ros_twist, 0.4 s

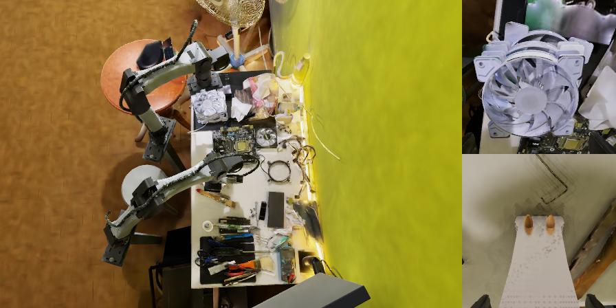R 289 99 47, -14 -2 -99, 23 -97 -1, 70. L 170 415 180, -1 2 -100, 84 54 0, 85. Camera 437 -119 1255, -9 28 -96, 96 29 0

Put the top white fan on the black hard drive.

right_twist: {linear: {x: 0.000, y: 0.000, z: 0.000}, angular: {x: 0.00, y: 0.00, z: 0.00}}
right_gripper: {position: 0.069}
left_twist: {linear: {x: 0.049, y: -0.074, z: 0.018}, angular: {x: 0.28, y: 0.06, z: -0.03}}
left_gripper: {position: 0.084}
